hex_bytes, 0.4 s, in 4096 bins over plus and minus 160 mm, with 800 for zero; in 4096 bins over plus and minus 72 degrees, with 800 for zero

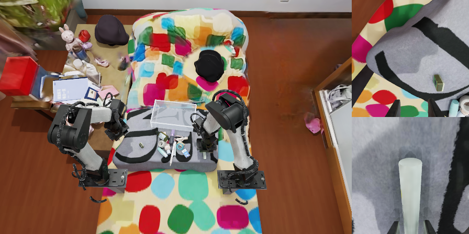R 155 1110 369, 0 99 -10, 100 0 -2, 25. L -290 996 411, -1 100 0, 73 1 69, 28. Camera 1132, 0 88 47, 100 1 0

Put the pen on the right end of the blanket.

6F546C4BB7FB85E866BA8800800800800800800B26
